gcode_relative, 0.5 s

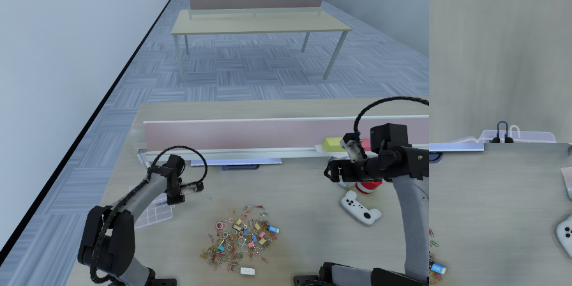R 272 -352 308, 48 0 -88, 0 -100 0, 93. L 316 219 81, 18 -7 -98, -97 -17 -17, 5. Camera -70 63 839, 68 0 -73, -2 -100 -2

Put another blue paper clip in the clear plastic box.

T2 G91 G1 X1.0 Y85.8 Z-42.0 A2.2 B8.0 C7.7 S0.0
